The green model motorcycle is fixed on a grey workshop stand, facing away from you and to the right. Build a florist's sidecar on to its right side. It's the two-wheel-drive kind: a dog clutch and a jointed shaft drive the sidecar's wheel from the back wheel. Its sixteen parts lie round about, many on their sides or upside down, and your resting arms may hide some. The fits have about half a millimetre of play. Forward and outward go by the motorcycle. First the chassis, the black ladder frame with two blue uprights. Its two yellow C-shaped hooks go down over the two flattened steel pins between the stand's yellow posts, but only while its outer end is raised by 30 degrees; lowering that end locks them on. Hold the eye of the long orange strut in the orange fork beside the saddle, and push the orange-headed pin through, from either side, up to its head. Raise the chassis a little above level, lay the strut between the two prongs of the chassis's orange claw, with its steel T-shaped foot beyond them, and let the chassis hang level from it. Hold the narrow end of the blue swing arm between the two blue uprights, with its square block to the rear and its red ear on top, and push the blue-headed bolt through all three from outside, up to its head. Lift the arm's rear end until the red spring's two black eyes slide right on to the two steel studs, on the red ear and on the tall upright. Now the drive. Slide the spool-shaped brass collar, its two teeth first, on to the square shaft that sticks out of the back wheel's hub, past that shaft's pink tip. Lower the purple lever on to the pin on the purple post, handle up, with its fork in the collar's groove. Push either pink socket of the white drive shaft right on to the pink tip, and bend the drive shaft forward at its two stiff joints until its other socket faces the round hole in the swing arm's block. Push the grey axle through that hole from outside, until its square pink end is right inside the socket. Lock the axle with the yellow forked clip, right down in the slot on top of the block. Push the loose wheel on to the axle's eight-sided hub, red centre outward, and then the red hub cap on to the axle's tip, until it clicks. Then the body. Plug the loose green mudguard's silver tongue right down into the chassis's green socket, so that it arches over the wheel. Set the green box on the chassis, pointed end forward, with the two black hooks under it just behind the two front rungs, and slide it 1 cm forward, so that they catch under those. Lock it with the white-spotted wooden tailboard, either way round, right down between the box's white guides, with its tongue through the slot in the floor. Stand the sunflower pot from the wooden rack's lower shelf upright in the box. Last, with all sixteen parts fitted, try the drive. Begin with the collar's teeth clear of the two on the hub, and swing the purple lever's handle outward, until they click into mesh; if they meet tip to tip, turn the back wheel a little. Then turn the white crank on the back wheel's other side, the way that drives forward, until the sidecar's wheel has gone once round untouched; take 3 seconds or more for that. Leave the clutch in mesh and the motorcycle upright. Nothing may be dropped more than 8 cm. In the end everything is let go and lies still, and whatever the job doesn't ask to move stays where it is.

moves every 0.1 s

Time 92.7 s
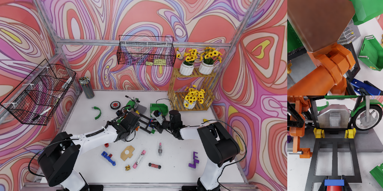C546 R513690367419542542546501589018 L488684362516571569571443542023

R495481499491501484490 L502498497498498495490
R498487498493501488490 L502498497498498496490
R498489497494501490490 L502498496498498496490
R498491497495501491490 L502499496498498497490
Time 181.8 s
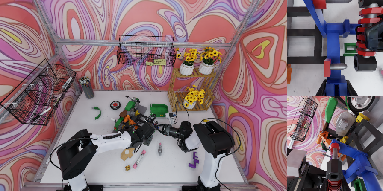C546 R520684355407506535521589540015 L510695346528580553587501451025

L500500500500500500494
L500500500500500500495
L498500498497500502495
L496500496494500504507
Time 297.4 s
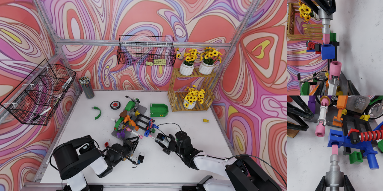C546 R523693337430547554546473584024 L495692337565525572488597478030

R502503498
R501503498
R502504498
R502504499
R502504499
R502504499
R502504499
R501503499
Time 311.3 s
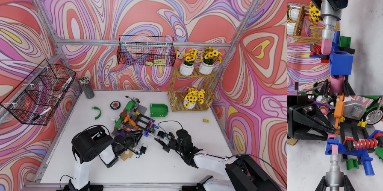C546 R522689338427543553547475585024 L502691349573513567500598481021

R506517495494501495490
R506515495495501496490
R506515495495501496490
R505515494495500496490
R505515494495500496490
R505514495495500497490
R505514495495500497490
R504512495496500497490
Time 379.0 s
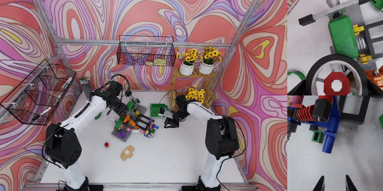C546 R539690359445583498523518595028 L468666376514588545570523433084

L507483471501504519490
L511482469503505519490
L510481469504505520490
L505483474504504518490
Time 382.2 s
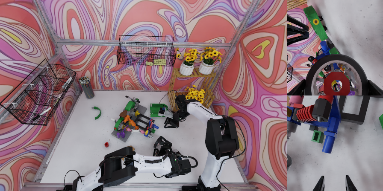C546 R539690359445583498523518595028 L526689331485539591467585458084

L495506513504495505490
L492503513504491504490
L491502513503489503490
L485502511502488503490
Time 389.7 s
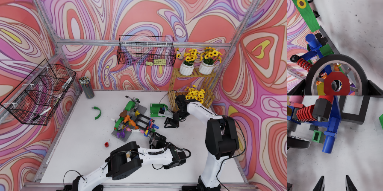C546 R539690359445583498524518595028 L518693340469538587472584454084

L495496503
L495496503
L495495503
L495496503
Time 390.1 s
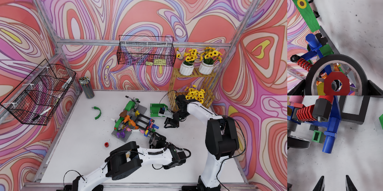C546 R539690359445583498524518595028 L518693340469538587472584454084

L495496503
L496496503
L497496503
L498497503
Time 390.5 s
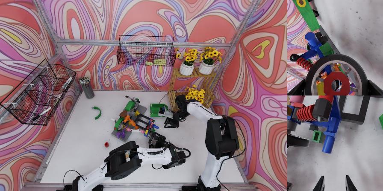C546 R539690359445583498524518595028 L517693340469538587472584453084

L498497503
L498497503
L498498502
L498498502
L498498502
L498498502
L498499502
L498499501
L498499501
L498499501
L498499501
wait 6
L499499501
L499498502500500502490
L499498502
L500498502
L500497502
L500497503
L500497503
L500497503
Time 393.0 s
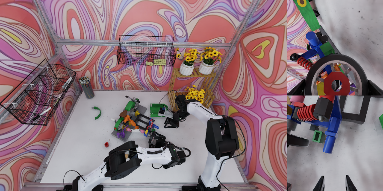C546 R539690359445583498524518595028 L517692340469538587473584453084

L500497503
L500497503
L500497502
L500498502
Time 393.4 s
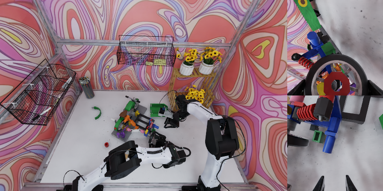C546 R539690359445583498524518595028 L517691340469538587473584453084

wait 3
L499502501
hold
hold
L500502501
hold
L500502501
L500501501
hold
L500500502
hold
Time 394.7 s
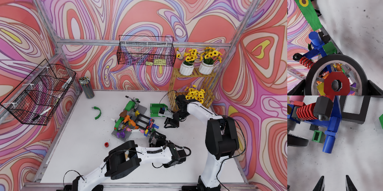C546 R539690359445583498524518595028 L518691341468538587473584453084

hold
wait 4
L499500502
L499500502
L498500502
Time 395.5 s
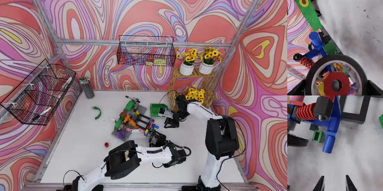C546 R539690359445583498524518595028 L518691341468539587472584453084

L497500503
L497500503
L496500503
L495500503
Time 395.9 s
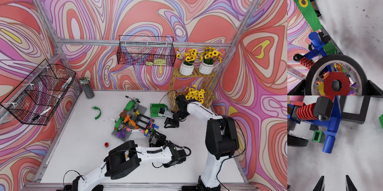C546 R539690359445583498524518595028 L518691341468539587471583453084

L495500503
L495499503
L496498503
L495498503
L496498503
L496498503
L496498503
L496498503
L496498503
L496498503
L496498503
L496498503
L496498503
L496497503
L496497502
L498497502
L499497502
L499497502
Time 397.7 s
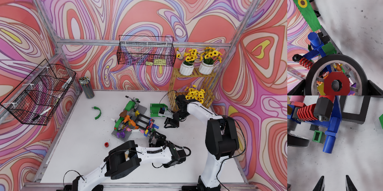C546 R539690359445583498524518595028 L518691341469539587471583453084

L499497502
L499497502
L499497502
L499497502
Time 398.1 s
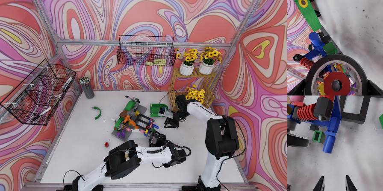C546 R539690359445583498524518595028 L517691341468538587471583453084

L499498502
L500498502
L509499496501501495490
L513500494502502494490
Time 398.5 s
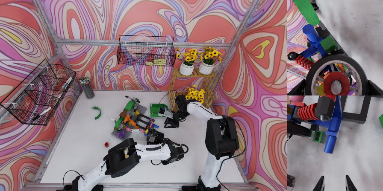C546 R539690359445583498524518595028 L514690343464538585469582451084

L512500494502502494490
L512500494502502494490
L511500495501502495490
L508500497501502496490
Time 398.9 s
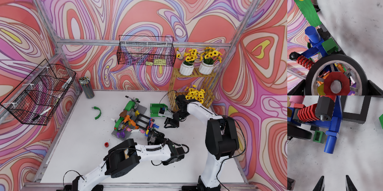C546 R539690359445583498524518595028 L515690343466538586471583452084

L506499497
L504499498
L503499498
L503499498
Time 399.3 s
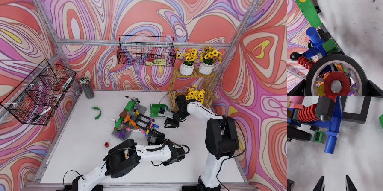C546 R539690359445583498524518595028 L516690343466538586472583453084

L503499498
L503499498
L502499498
L502499499
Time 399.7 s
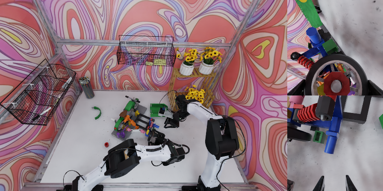C546 R539690359445583498524518595028 L516690343467537587472584453084

L502500499
L502500498
L501501498
hold
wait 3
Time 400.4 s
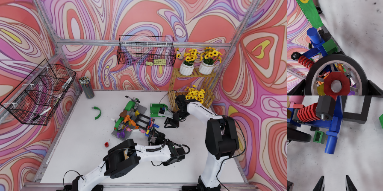C546 R539690359445583498524518595028 L516690343467538587472584453084

hold
hold
hold
hold
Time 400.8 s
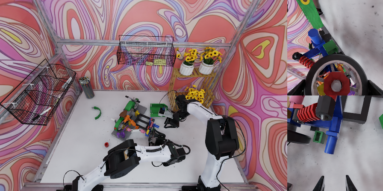C546 R539690359445583498524518595028 L517690342468538587472584454084

L498500501
L498500501
L497500501
L497500501
L496501501498497501490
L495501500498496501490
L496502500498495500490
L495506501499495501490
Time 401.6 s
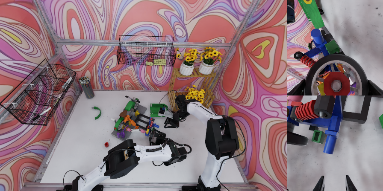C546 R539690359445583498524518595028 L518688342468540586477584452084

L495509503499496503490
L495511504500497504490
L492513504500498505490
L491513505500498505490
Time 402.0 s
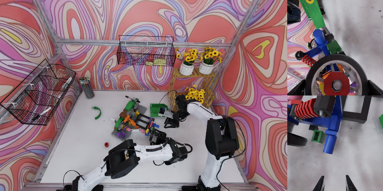C546 R539690359445583498524518595028 L518688342467541585479585451084

L489512505500498505490
L488512505500498505490
L488512504500498506490
L489509504500499506490
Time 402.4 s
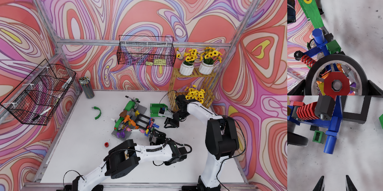C546 R539690359445583498524518595028 L518689342467541585479585451084

L490508504500499505490
L490508504500499505490
L491506504500499505490
L491504504500499505490
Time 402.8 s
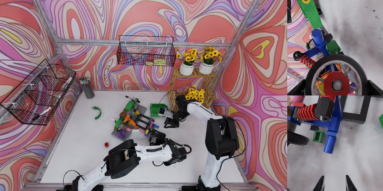C546 R539690359445583498524518595028 L517690341467541585478584451084

L492504504500499505490
L492504504500499505490
L493503504500499504490
L494502503500499504490
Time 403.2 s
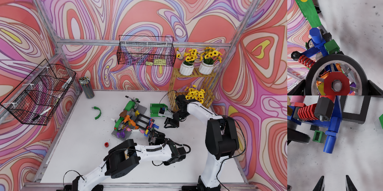C546 R539690359445583498524518595028 L516690342466541585477584450084

L496502502500499503490
L498502502
L499502502
L500502502
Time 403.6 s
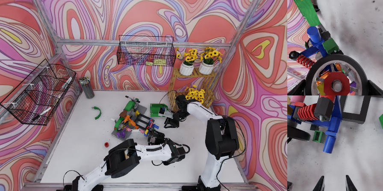C546 R539690359445583498524518595028 L515691342465540584475583450084

hold
hold
L503499500
L504499499
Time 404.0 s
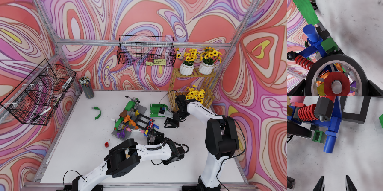C546 R539690359445583498524518595028 L514691343463540584474582450084

L504499499
L504499499
L504499499
L503500499
L503500499
L503500499
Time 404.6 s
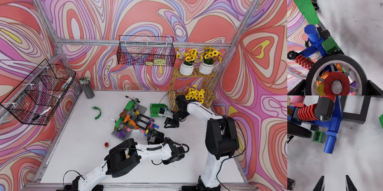C546 R539690359445583498524518595028 L515691343464540584475583450084

L502500499500501499514
L502500499500501499511
L501500499500500499510
hold
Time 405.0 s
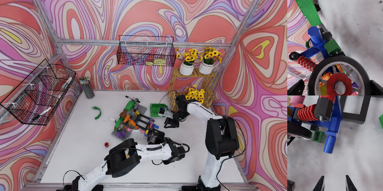C546 R539690359445583498524518595028 L515691343464539585476584451092

L499501498
L498501498
L498501499
L498501499
L498501499
L498501499
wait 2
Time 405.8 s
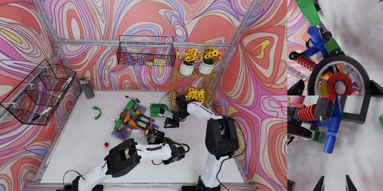C546 R539690359445583498524518595028 L515690343464539585476584451092

hold
L498499495
L498497492
L500496490
L503496488
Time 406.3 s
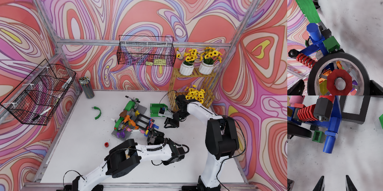C546 R539690359445583498524518595028 L515690342464539585476584451092

L506492483498503497500
L508491479497506495500
L504489474496507494500
L502484472496507493500
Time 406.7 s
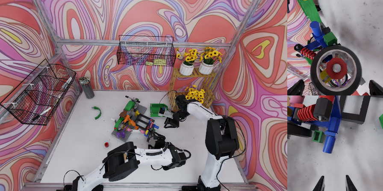C546 R539690359445583498524518595028 L515687336469540586474584452092

L496483474496502491460
L490486476495498490460
L478492478494491487474
L468495478492486484494
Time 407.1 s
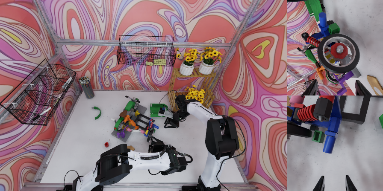C546 R539690359445583498524518595028 L513682330472544585484585450052

L462496479492482481500
L460497479491481479500
L459499481491480479500
L459502483491480479500
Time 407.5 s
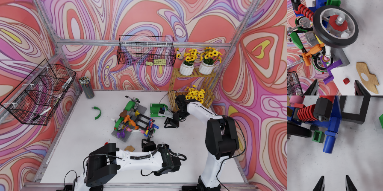C546 R539690359445583498524518595028 L502680324468555577508583445050

L460504486491479479500
L459506489491479478500
L460508490491479477500
L463508491492479476500
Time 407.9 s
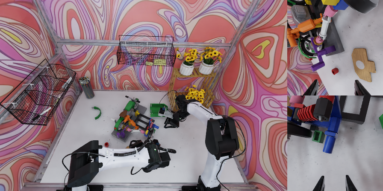C546 R539690359445583498524518595028 L487680322464565567534576444050

L466509492492480476500
L468511493492480476500
L467513494492481477500
L469513494492481476500
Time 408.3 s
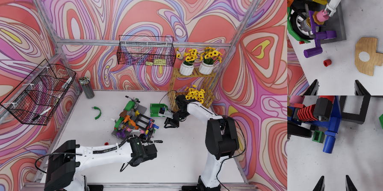C546 R539690359445583498524518595028 L474681321466576556559563450050

L470513495492482476500
L472513496492482476500
L473514498492483476500
L475515499493483476500
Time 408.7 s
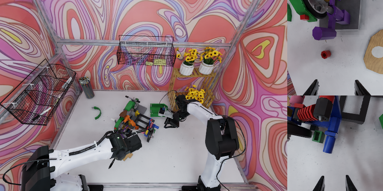C546 R539690359445583498524518595028 L461683321472585545580546463050

L477516501493484477500
L479516502493486477500
L483516504494488478500
L486515505494491479500
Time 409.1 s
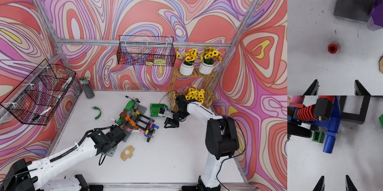C546 R539690359445583498524518595028 L449687322479591535594528481050

L491515507495493480500
L493515509496495481500
L500515512498497481500
L505514515499499481500
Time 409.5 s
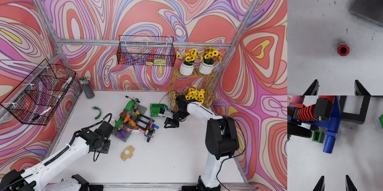C546 R539690359445583498524518595028 L443691324489595528599514494050

L510512518501500483500
L511511518502501485500
L511511517502502488500
L510509513501503491500
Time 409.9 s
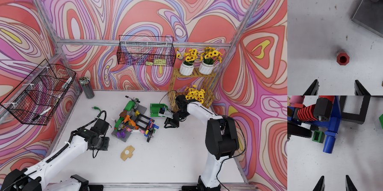C546 R539690359445583498524518595028 L443694328497596527600503499050

L510508512501503493500
L511509510501504495500
L510510511501504496500
L509510510501504497500
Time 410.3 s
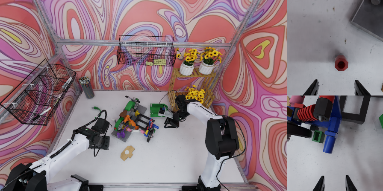C546 R539690359445583498524518595028 L443695329498597526600502499050

L509509509501504497500
L508506508501504497500
L508504506502504497500
L508503506502504496500
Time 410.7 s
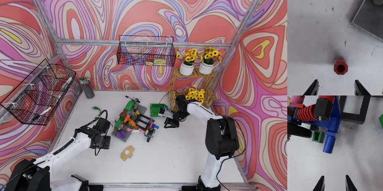C546 R539690359445583498524518595028 L444697330498597525600503499050

L508502506502504496500
L507502505502504496500
L506503503501503497500
L504503502
